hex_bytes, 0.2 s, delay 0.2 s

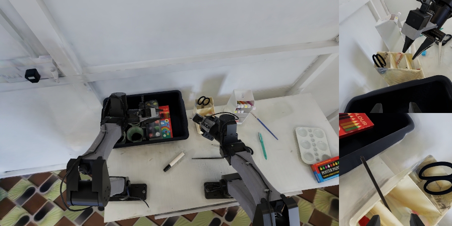R 151 769 386, -35 54 76, 55 -54 63, 33. L -49 686 375, 96 21 19, 10 39 -92, 29. Camera 900, -1 87 49, 100 2 0

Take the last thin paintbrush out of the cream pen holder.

8057CE81A82C802777A53800800800800800800AE2
